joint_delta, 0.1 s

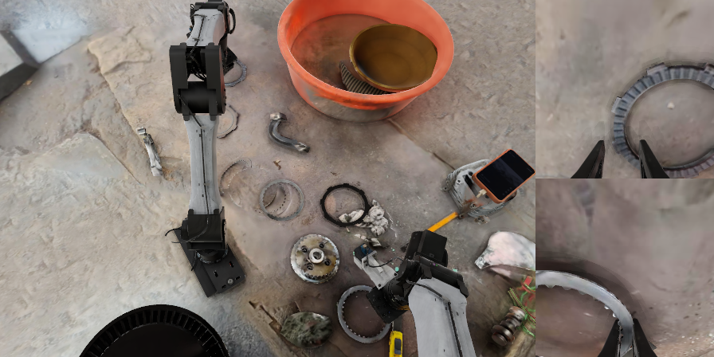R joints 33 107 67 -50 0 -57, 270 -60 17, -1 -1 -100, 100 0 -1, 12. L joints 59 144 127 -65 -8 -41, 246 693 22, -5 20 -98, 98 19 -2, 32. Camera 14 3 793, 22 37 -90, 86 -52 0

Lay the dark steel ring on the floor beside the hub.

R500500500500499500512 L504498494510502504501
